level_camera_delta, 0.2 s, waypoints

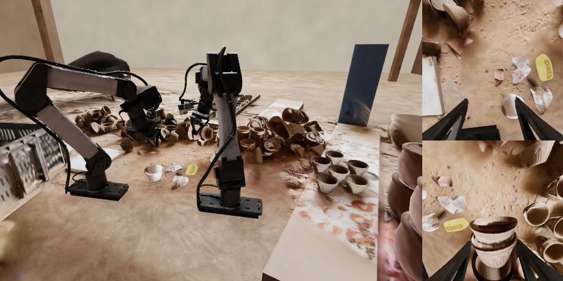R -55 357 976, -26 96 8, 31 0 95, 70. L -252 365 851, 10 93 37, 93 4 -36, 74. Camera 489, 0 39 92, 100 0 0

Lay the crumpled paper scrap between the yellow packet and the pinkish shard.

R397519552501504507494 L504489501500503496500
